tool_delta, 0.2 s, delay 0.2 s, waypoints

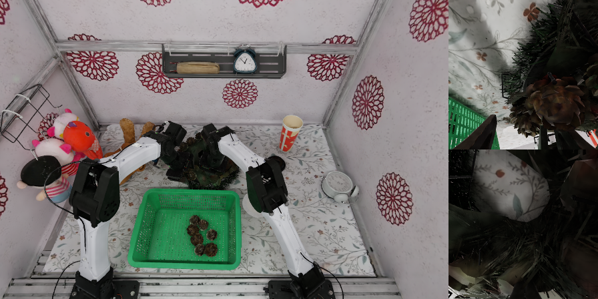R -56 824 566, -26 97 2, 94 26 -23, 0. L -131 787 537, 36 93 11, 29 -22 93, 61. Camera 873, 1 76 65, 100 -1 0

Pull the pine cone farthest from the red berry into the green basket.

R497515526494498502500 L499501501500500500499
